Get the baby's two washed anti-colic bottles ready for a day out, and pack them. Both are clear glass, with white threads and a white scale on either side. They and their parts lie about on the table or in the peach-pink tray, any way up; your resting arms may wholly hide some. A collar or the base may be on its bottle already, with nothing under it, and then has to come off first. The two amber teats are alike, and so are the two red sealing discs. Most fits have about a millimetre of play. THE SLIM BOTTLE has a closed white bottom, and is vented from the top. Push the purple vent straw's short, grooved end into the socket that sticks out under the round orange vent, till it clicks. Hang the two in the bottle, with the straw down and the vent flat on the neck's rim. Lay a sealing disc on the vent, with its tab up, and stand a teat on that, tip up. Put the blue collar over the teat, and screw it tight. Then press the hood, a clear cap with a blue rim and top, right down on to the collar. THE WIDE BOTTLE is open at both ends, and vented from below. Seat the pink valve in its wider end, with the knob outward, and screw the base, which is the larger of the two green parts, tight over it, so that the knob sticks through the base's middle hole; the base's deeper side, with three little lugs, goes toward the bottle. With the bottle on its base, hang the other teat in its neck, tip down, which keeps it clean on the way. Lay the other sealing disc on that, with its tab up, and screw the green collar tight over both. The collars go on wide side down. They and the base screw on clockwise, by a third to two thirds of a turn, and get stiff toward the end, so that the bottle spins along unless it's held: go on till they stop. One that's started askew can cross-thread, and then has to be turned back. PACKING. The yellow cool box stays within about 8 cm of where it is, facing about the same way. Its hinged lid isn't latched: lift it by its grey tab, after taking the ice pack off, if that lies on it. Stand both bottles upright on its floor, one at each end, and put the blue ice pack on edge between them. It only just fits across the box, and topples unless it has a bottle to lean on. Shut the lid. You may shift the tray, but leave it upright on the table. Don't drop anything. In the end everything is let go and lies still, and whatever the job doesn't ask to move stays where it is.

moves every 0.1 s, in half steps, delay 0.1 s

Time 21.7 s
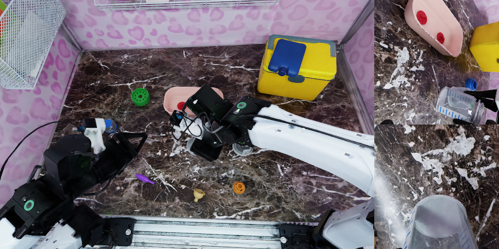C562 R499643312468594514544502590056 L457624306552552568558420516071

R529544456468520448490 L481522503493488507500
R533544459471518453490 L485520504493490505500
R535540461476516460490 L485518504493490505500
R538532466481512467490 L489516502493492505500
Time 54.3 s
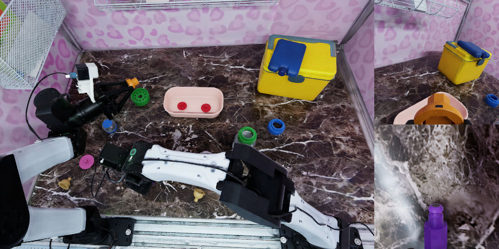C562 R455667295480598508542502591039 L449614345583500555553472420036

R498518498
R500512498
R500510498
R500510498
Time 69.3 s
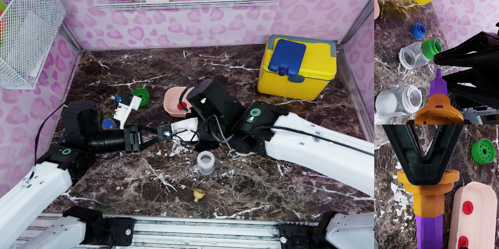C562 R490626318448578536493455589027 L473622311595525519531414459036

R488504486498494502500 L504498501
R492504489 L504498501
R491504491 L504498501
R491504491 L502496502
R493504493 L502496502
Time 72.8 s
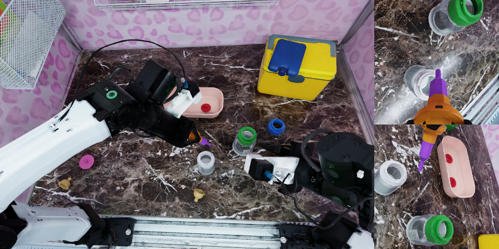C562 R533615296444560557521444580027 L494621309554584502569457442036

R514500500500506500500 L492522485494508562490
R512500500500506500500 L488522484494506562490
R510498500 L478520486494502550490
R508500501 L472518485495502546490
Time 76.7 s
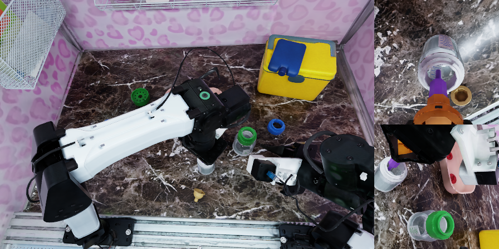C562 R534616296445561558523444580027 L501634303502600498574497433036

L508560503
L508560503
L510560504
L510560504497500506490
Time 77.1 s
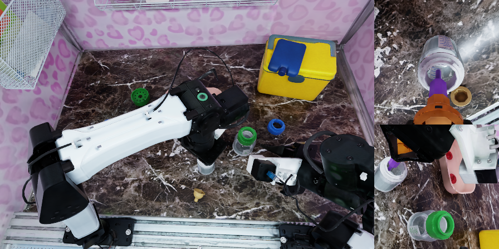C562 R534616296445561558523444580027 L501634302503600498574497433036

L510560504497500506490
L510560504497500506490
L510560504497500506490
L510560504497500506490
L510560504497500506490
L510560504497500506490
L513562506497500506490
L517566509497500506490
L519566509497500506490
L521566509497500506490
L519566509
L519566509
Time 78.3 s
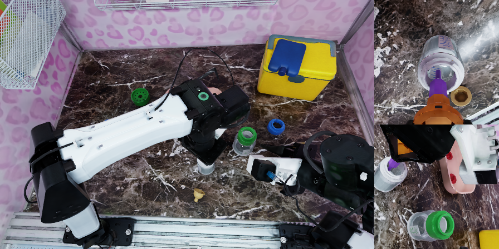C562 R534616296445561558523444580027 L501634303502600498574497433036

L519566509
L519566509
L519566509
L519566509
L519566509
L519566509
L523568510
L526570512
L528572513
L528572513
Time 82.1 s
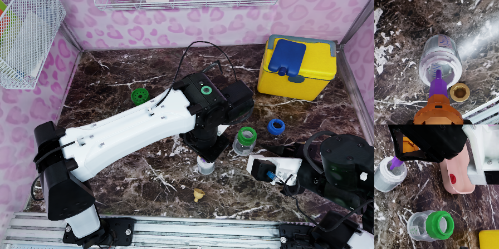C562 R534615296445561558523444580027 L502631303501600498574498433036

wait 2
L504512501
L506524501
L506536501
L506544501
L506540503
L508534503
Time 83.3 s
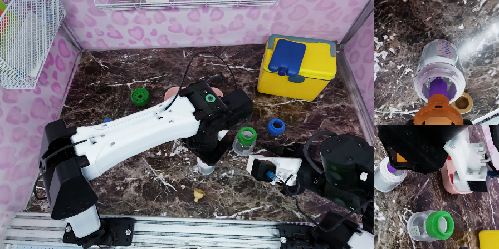C562 R534615296445561558523444580027 L502638303500600497574498433036

L502526500
L504520501
L502514500
L502512500
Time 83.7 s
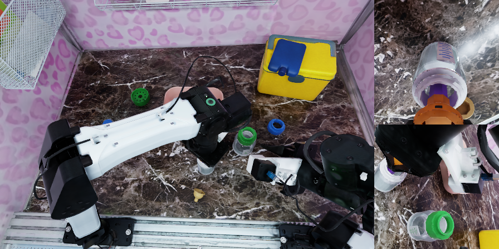C562 R534615296445561558523444580027 L502640303500600497574498433036

L500512500
L498512500
L498512498
L500508498
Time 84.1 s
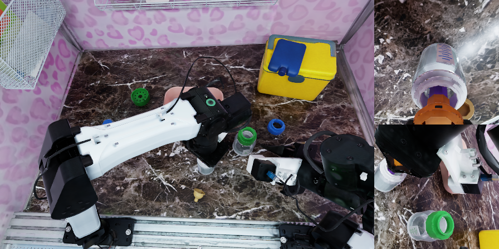C562 R534615296445561558523444580027 L502641303500600497574498433036

hold
hold
hold
hold
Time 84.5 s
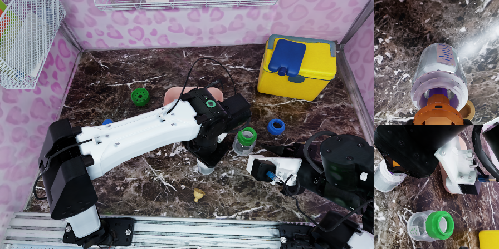C562 R534615296445560558523444580027 L502642303500600497574498433036

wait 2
L500504500
L502506502
L502506502
L502504502
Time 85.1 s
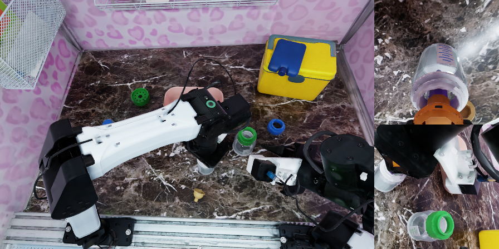C562 R534615296445560558523444580027 L502642303500600497574498433036

hold
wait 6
L502504500
L504506501
L502506500
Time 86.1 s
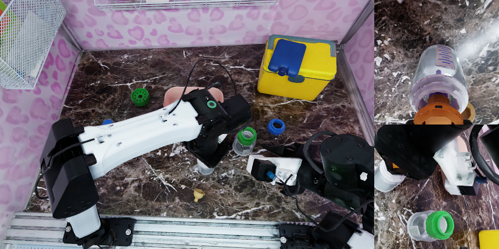C562 R534615296445560558523444580027 L502643303500600497574498433036

L502504500
hold
hold
hold
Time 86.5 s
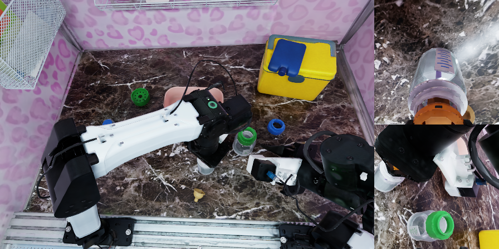C562 R534615296445560558523444580027 L503643304501600498574498433036

hold
L498502500
L498506500
L498510500
L500510500
L502508500
L502510500
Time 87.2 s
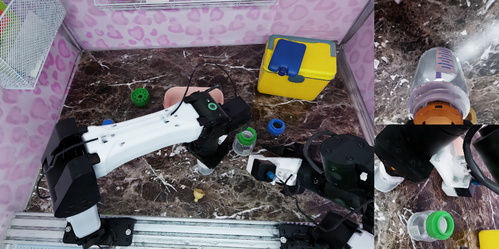C562 R534615296445560558523444580027 L503645303500600497574498433036

L500510500
L500512500
L500508500
L498510498
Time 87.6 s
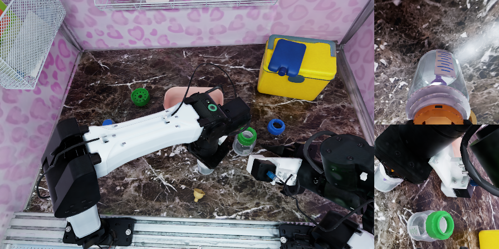C562 R534615296445560558523444580027 L503646303501600498574498433036

L500500500
hold
L500498500
hold
L502498500500500498516
L504498503500500498516
L504498503500500498515
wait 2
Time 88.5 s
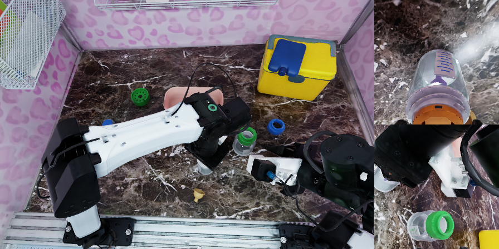C562 R534615296445560558523444580027 L503646303501600498574498433051

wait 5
L499472504
L497448508502502500500
L490430527503508496500
L474428538502512498500
L455444553500516500500
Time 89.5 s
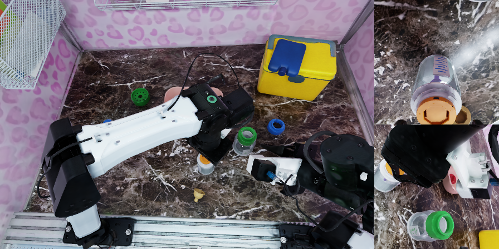C562 R534615296445560558523444580027 L505639307505600500573496431051

L452454561502522498500
L456464558502524498500
L470472534500520498500
L479478527501520496500
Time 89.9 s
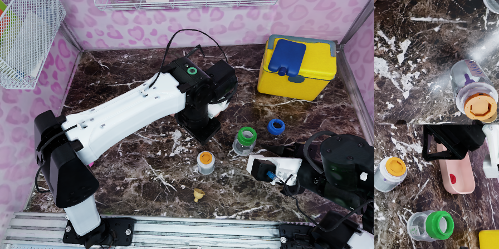C562 R534615296445560558523444580027 L498633318506600501568497427051

L482486521501518496500
L482488525501516496500
L483486528501514496500
L490486523501512496500
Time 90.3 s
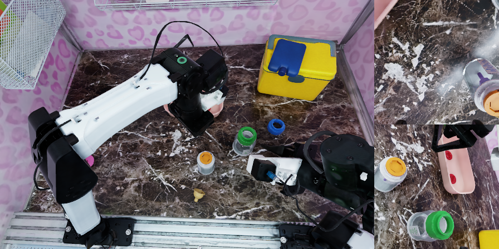C562 R534615296445560558523444580027 L495631323507600502563497422051

L493490517501512496500
L492496511498510498500
L492498511498508498500
L492496513498506498500
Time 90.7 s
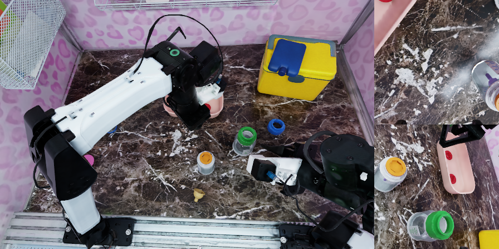C562 R534615296445560558523444580027 L494630326509600502559496419051

L494496513498506498500
L495496507
L498498502
L499498496
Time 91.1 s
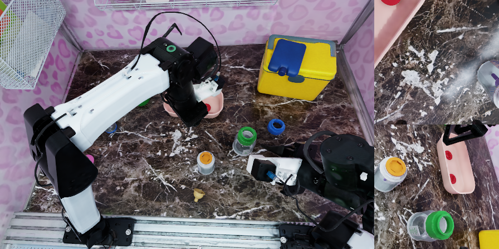C562 R534615296445560558523444580027 L493629328510599502557496418051

L499498496
L499498496
L499498496
hold
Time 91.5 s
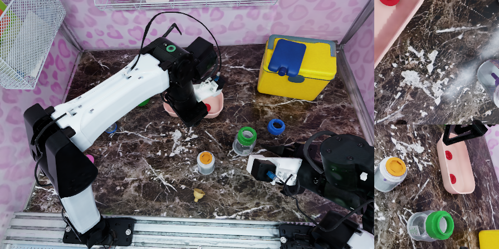C562 R534615296445560558523444580027 L493629328510599502556496417051

hold
L488504526501508496476
L477510555503514494476
L472516571505518493487
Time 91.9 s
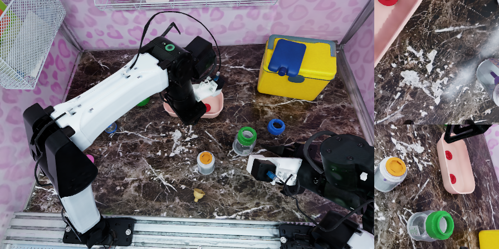C562 R534615296445560558523444580027 L492630329511599501555495417034

L476530575507522493500
L484538572508528489500
L489542571508528487500
L488548573510528487500
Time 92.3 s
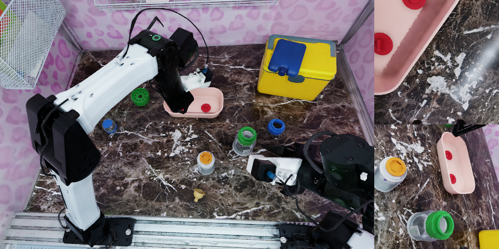C562 R534615296445560558523444580027 L485634340513599500549494413027

L489550571510528487500
L491550565508526489500
L499542546506522491500
L500534540508520491500
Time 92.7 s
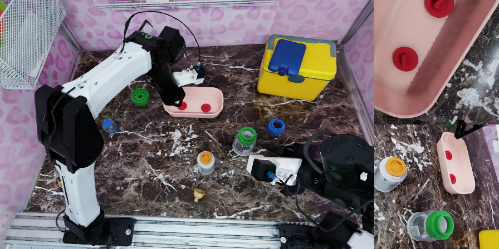C562 R534615296445560558523444580027 L481642351518598500539493408027

L504520537509518491500
L504518537508516491500
L502520535505512493500
L503518529505510493500
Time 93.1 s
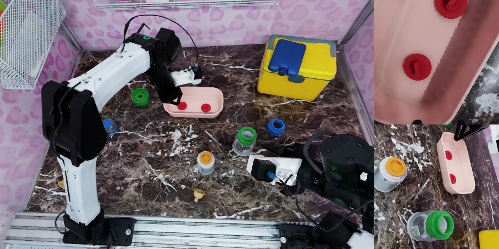C562 R534615296445560558523444580027 L479646356520598501532494406027

L503512521505508493500
L505508519505508493500
L505510519505506495500
L505514521503506494500
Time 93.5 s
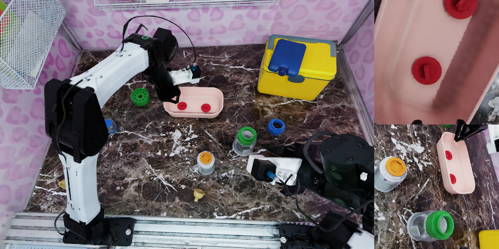C562 R534615296445560558523444580027 L478648358522598501529494404027

L505514521503506494500
L505508517503504494500
L506504511503502496500
L509500508
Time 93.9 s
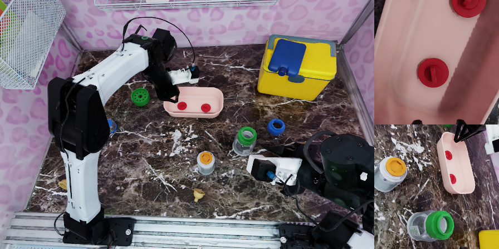C562 R534615296445560558523444580027 L478650360522597500527494404027

L509500508
L509502506
L507502505
L508502503
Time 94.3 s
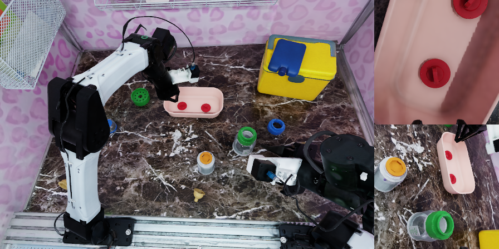C562 R534615296445560558523444580027 L478650361523597501527495404027

L508502503
L506500503
hold
hold
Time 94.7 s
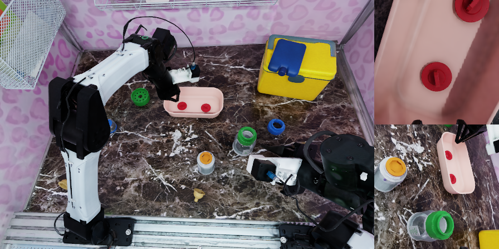C562 R534615296445560558523444580027 L478650361524597501527495404027

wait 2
L506518501500492500500
L512536504500482500500
L514552504500478500500
L512560502498478502500
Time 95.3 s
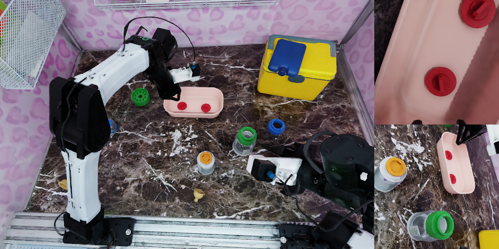C562 R534615296445560558523444580027 L479652362525597504530496405027

L510554504498480502500
L503536505500482502500
L499530504501486504500
L496526501501490504500
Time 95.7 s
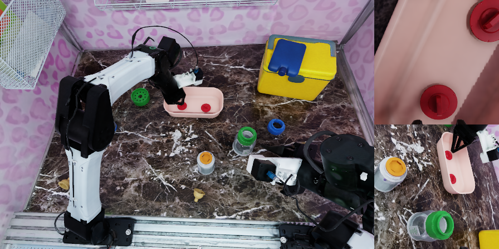C562 R534615296445560558523444580027 L482658363526596504536494407027

L496530499499492506500
L494534497499492506500
L494532497497492508500
L492528497499494508500
